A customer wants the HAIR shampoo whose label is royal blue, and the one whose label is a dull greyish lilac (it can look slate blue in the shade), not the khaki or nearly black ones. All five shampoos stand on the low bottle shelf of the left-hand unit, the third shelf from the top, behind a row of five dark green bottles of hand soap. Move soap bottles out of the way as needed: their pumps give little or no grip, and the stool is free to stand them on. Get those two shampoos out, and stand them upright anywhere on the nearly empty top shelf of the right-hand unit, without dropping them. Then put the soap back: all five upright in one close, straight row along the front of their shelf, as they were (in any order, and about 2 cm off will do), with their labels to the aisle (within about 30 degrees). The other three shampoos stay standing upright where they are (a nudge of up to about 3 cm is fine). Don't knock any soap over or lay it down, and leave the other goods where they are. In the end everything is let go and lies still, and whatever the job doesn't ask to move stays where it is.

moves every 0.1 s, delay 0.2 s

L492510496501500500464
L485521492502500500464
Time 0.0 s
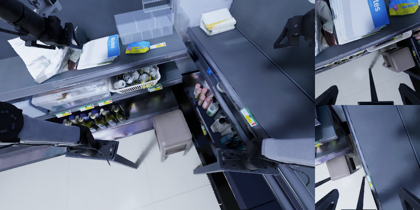C561 R596564334505588547600498494092 L420567346504590544600500492092

L479528489505501500482
L478524490509503500500
L479519494513506501500
L480519497513507501500
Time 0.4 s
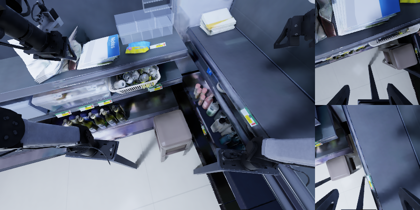C561 R596564334505588547600498494092 L412580340503592540600498497057

L480521499513508501500
L480522499513508501500
L487512503512508502500
L487511503512508502500
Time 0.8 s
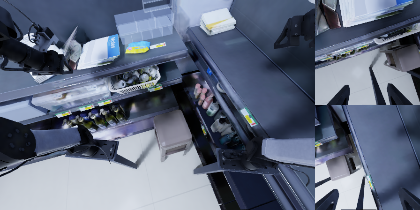C561 R596564334505588547600498494092 L405590336504590544600497497057

L485513502513508503500
L480522497512507502500
L487514499510507502500
L487512502511508503500
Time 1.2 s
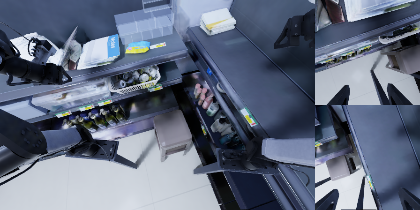C561 R596564334505588547600498494092 L399599333505588548600496496057

L485515503512508503500
L480526498511507502500
L486518501510507502500
L486518503510509502500
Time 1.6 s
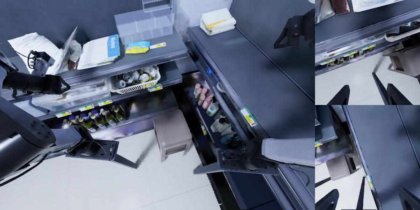C561 R596564334505588547600498494092 L393608330506585552600496495057

L485520504511509502500
L481529500510508501500
L488521502509507502500
L487519503510508503500
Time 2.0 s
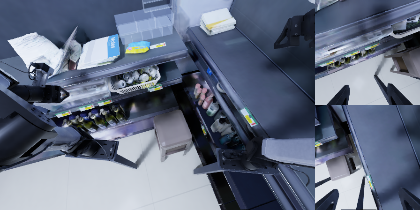C561 R596564334505588547600498494092 L388616328508583555600496492057

L485520504511508503500
L481530500511507501500
L488522502509507501500
L488521503510508503500
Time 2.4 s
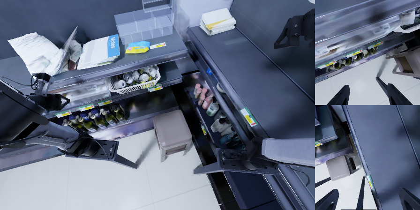C561 R596564334505588547600498494092 L383626326510580559599495490057

L486522504511508504500
L484532501511507501500
L490523501509506501500
L489521503510507502500
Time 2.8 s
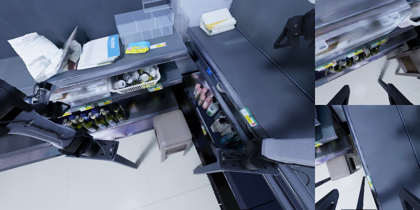C561 R596564334505588547600498494092 L378636325512578561599495486057

L487522504511508503500
L485532501511507501500
L486520503510506502500
L481517506511506504500
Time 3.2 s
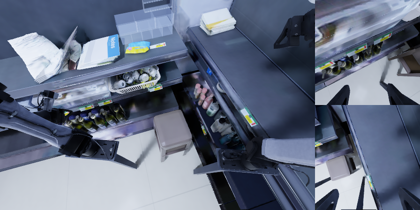C561 R596564334505588547600498494092 L376647323517575564598494482057

L478518507512506505500
L478529504511506502500
L486521503509505501500
L486520504510504502500
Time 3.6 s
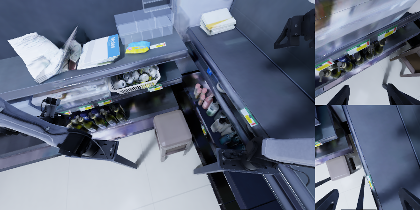C561 R596564334505588547600498494092 L370659322519572567597495478057

L485522504511504502500
L483531503511503501500
L489522502510503500500
L490521503510502500500
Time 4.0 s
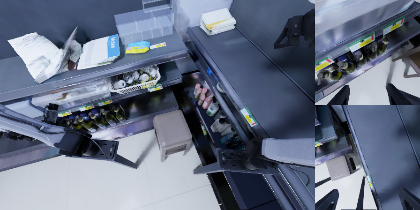C561 R596564334505588547600498494092 L366668322519569569597497476057

L488523504511502500500
L487533503511501499500
L493524502509501498500
L494523503509500498500
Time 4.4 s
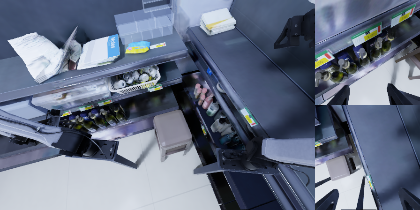C561 R596564334505588547600498494092 L361678322520566573597499475057

L492524504510500499500
L489534504511499498500
L496525502509499497500
L497524503509498497500
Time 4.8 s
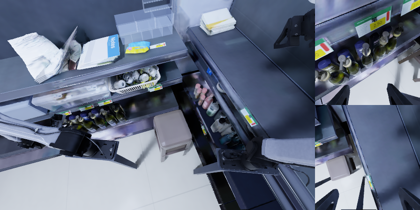C561 R596564334505588547600498494092 L357691322519563576597500475057

L496525504510497498500
L492534504511497498500
L498525502509497496500
L498524503510497496500
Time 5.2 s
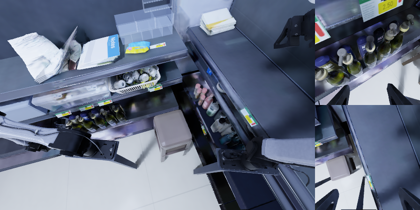C561 R596564334505588547600498494092 L354700322518560578597501477057

L496525504510496496500
L493534504511496496500
L500525503509496495500
L502522506509497494500
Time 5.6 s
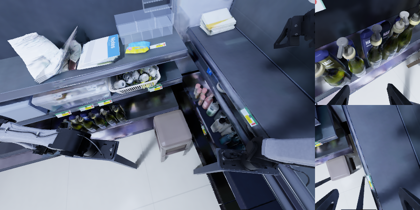C561 R596564334505588547600498494092 L351713322515555582598503480057

L500518509510497494500
L496520511510497494500
L502517510509497493500
L507512509508498492500
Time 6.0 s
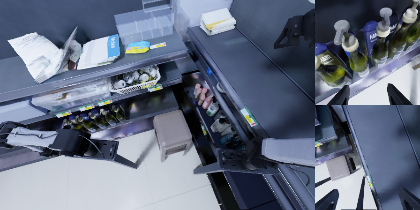C561 R596564334505588547600498494092 L348721323513552585598505482057

L507508509508498492500
L505506509507499493500
L507504510507499493500
L508503510507500493500
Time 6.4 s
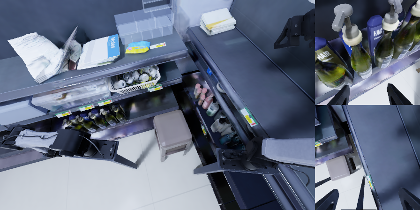C561 R596564334505588547600498494092 L346726324512550586599505484057

L511503511506500492500
L510504511506500492500
L511504511506500492500
L511502509506500493500
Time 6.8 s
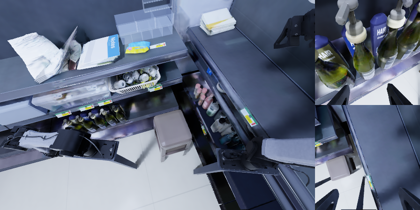C561 R596564334505588547600498494092 L345727325511548587599505484057

L512499507506500493500
L512497506505500493500
L511497506505500494500
L511497506505501494500
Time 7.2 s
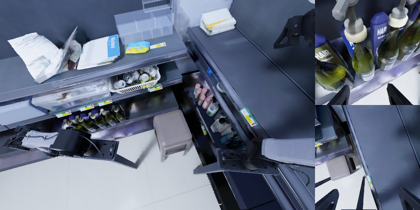C561 R596564334505588547600498494092 L345729326512547587599504485057

L511497506505501494500
L510498505504501495500
L510498503503500495500
L507499501501500495500
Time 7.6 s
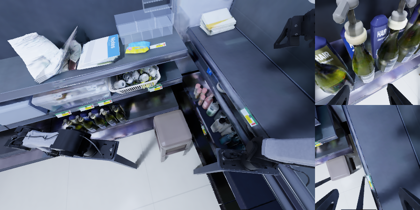C561 R596564334505588547600498494092 L346728328513544589599503484057

L505500500500500496500
L504501499
L502501499
hold
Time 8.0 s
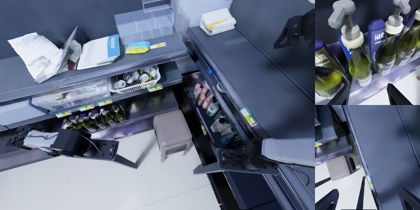C561 R596564334505588547600498494092 L348728328514543589599499484057

hold
hold
hold
hold
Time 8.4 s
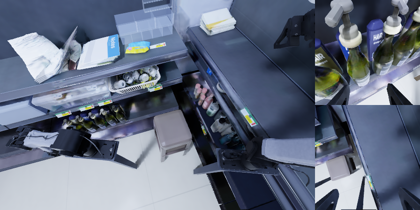C561 R596564334505588547600498494092 L348728328515543589599499484057

hold
L496498512
L493496524
L490495534
L488494535500499503500
L484493529500497504500
L482493522500496504500
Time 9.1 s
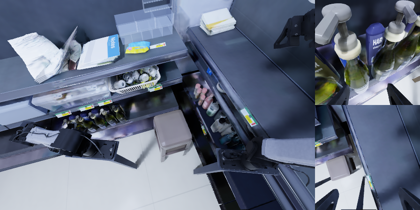C561 R596564334505588547600498494092 L349728336519543589598496481057

L480493516500496505500
L481494514500497506500
L483494514500498506500
L484495515500499507500
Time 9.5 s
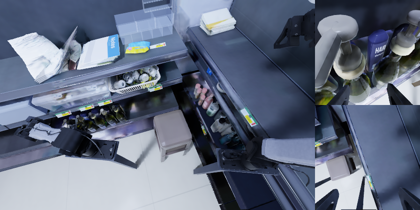C561 R596564334505588547600498494092 L349727342518542589598493483057

L484495515500499507500
L483496514500499507500
L483496514500498507500
L485497513500498507500
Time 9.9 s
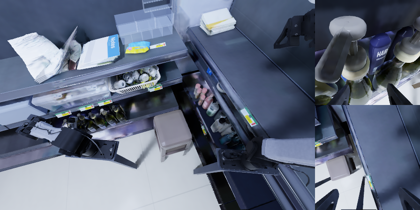C561 R596564334505588547600498494092 L348727345518542589598493483057

L488497509500498507500
L488498506500499507500
L489498504500499507500
L489498504500499506500
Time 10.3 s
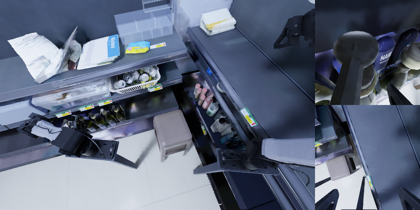C561 R596564334505588547600498494092 L347727347518542589598493484057

L490498504500499506500
L490498504501499506500
L492497503501499505500
L494498501501499504500
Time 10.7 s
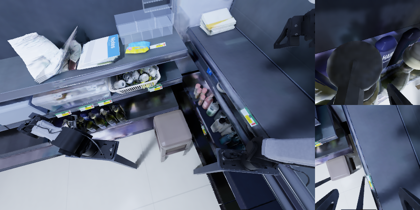C561 R596564334505588547600498494092 L346727347516543589599496484057

L496499500
hold
hold
hold
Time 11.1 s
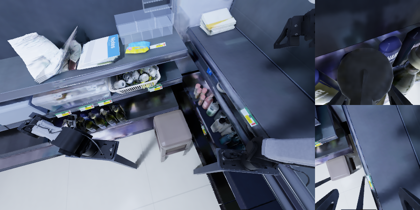C561 R596564334505588547600498494092 L344726348514543589599500485057

hold
hold
hold
hold
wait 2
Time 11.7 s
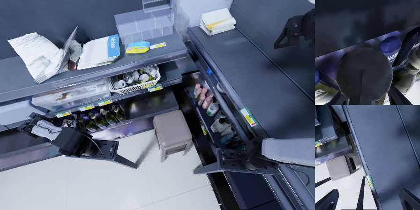C561 R596564334505588547600498494092 L345727348514543589599499485057

hold
L500499500500500499460
L500499500500500499460
L500499500500500499463
L501500499499500498466
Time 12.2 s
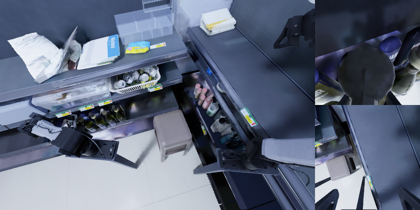C561 R596564334505588547600498494092 L344726348513543589599501485036

L501500500499500498466
L501500500499501498466
L500492497
L499484495
L501478489
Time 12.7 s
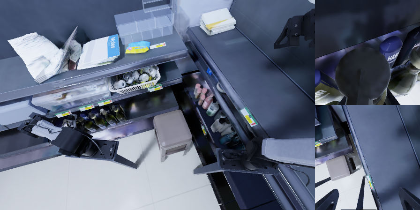C561 R596564334505588547600498494092 L344726348514543589599501484036

L500473484
L495474486503500501490
L488473492506501504490
L484472499508502507490
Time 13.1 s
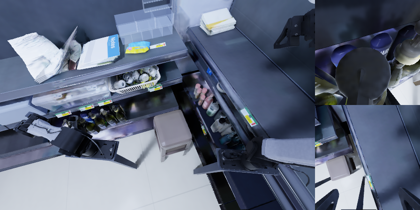C561 R596564334505588547600498494092 L350726341516548586599492486036

L481469502509503508490
L480467503510504508490
L478467503510503508490
L478467505510503508490
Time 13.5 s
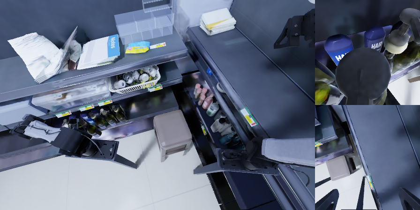C561 R596564334505588547600498494092 L352727337516550585599491487036

L479468508510503507490
L480470510510503507490
L480471510510503506490
L480471510510503506490
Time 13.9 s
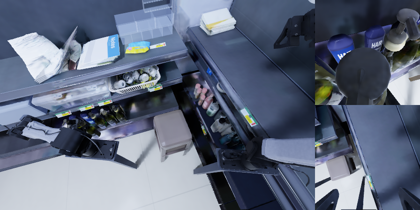C561 R596564334505588547600498494092 L352726337515550585599492486036

L480471510510503506490
L481472510510502506490
L484476509510502505490
L491483507508501503490
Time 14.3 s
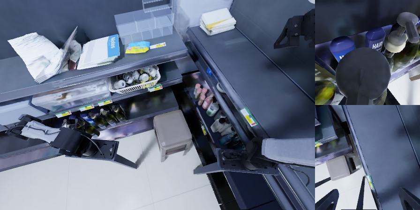C561 R596564334505588547600498494092 L349723337515549586599495485036

L499492504506501501490
L503498502503501500490
L503501501
L502502500
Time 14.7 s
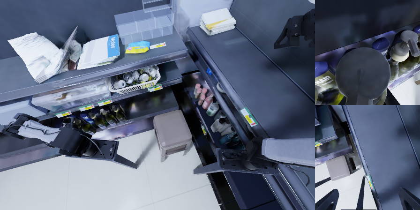C561 R596564334505588547600498494092 L346718339515544589599498484036

L502503500
L502503500
L507503487500500499490
L513503473
L524503464499500497490
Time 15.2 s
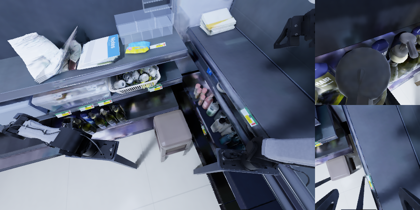C561 R596564334505588547600498494092 L346718338515543589599501484036

L536503460498501494490
L545501463498503492490
L551498479498506493490
L554496491499507494490
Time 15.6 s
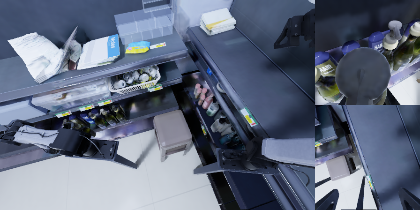C561 R596564334505588547600498494092 L351719327513543589599501485036

L556494499499508494490
L554494505499508495490
L553495510499508497490
L549496513499508499490
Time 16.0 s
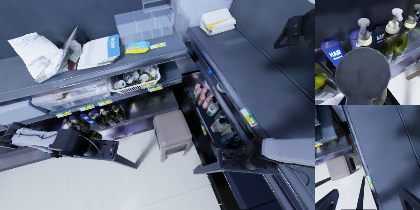C561 R596564334505588547600498494092 L368719325520543588598497479036

L547496513499507499490
L545497513499506498490
L544497512499505498490
L546498511498505497490
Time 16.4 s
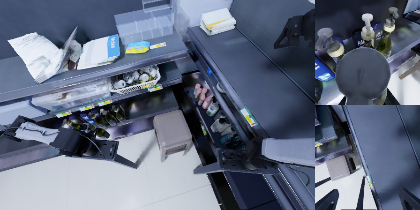C561 R596564334505588547600498494092 L381718329526543586596500471036

L550500510498505497490
L551501508498504496490
L554504506497505495490
L559506504496506495490
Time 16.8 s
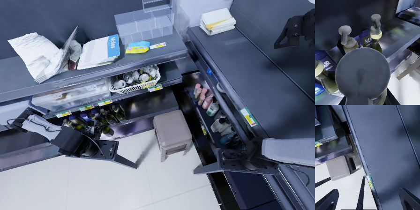C561 R596564334505588547600498494092 L392715335532542585592505462036

L558506502495507494490
L557506501495508496490
L554506501494509497490
L547507500495508499490
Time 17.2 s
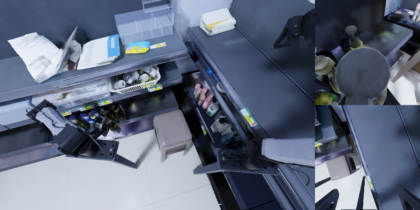C561 R596564334505588547600498494092 L406715339543541581588503452036

L547506500494509499490
L547507499494510500490
L542507498494508501490
L542507498494508501490
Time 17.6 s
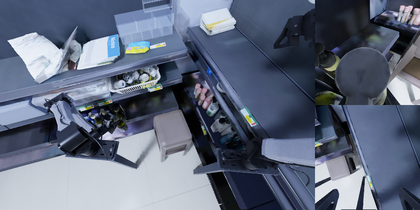C561 R596564334505588547600498494092 L422715345557540572577503437036

L542508499495508501490
L537508499495507502490
L537508502496508502490
L536508506497507503490
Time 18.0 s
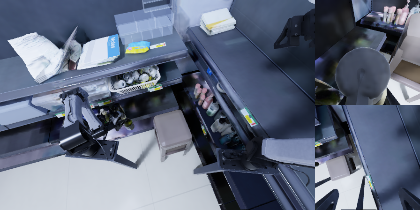C561 R596564334505588547600498494092 L435714346567540562567502426036

L533508508498507504490
L528506517500503505490
L522505527500499504490
L515504533501496505490
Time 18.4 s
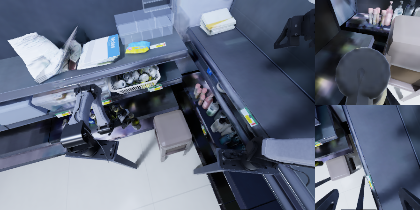C561 R596564334505588547600498494092 L449716349577541549554499416036

L502502542503489505490
L489500548503482505490
L483498546504481505490
L481500548504479504490
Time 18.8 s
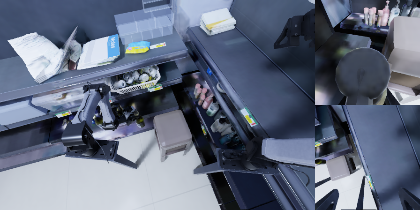C561 R596564334505588547600498494092 L453717356576542549555498416036

L482502548505480504490
L485502541505482504490
L487507532503483503490
L489512522500484502490
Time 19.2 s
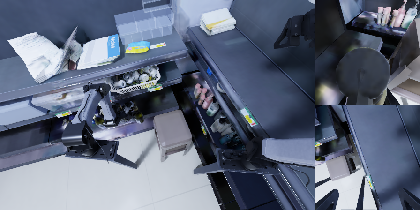C561 R596564334505588547600498494092 L449718368569542559565500424036

L490515517499484502490
L491514510499486503490
L492515510498486503490
L491515511498486503490
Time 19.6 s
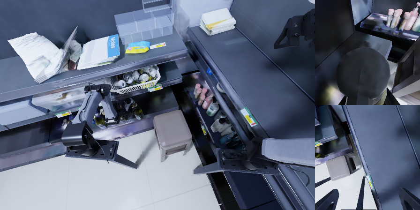C561 R596564334505588547600498494092 L448719373565541563570498429036

L491514512499485503490
L491515513499486503490
L490513513500486504490
L489512513501486504490
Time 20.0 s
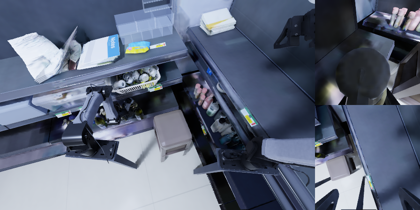C561 R596564334505588547600498494092 L448723375563543565573495432036

L488510512502487504490
L489508510503488504490
L489507508503489505490
L489507507502489505490
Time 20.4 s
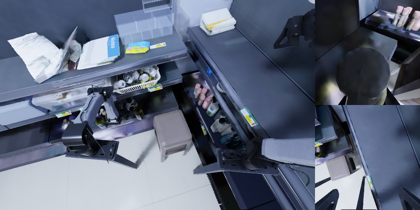C561 R596564334505588547600498494092 L448724376561543566575494434036

L489507507502489505490
L489507506502489505490
L489507507502489505490
L489507506502489505490
